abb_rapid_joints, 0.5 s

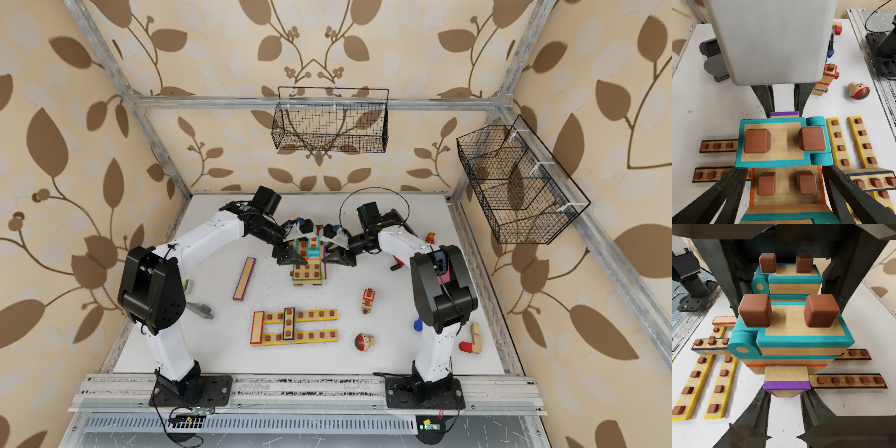R joints 19 107 73 -28 -56 -58, 346 -40 142, -3 87 -50, 100 3 0, 31. L joints -26 108 88 -47 40 58, 346 22 173, 0 -71 -71, -100 2 -2, 80. Camera -112 -76 867, 63 1 -78, 1 -100 0
T_ROB_R: MoveAbsJ [19.3,107.5,73.2,-28.5,-55.5,-58.4], vmax, fine, tool0;
T_ROB_R: g_MoveTo 31.0;
T_ROB_L: MoveAbsJ [-25.9,107.7,88.4,-47.1,39.8,57.8], vmax, fine, tool0;
T_ROB_L: g_MoveTo 79.7;

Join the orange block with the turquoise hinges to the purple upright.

T_ROB_R: g_MoveTo 5.8;
T_ROB_L: MoveAbsJ [-25.3,108.0,88.7,-50.0,38.2,58.1], vmax, fine, tool0;
T_ROB_L: g_MoveTo 79.9;
